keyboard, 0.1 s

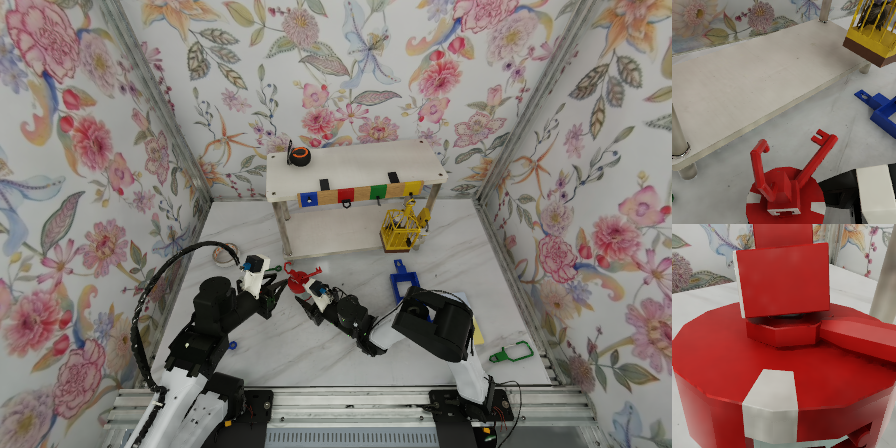R -101 779 385, -79 12 61, 61 -4 79, 51. L -153 647 352, 56 34 75, 82 -12 -55, 35. Camera 878, -1 77 64, 100 1 0

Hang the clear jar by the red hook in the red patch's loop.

R> r1 w1 x40
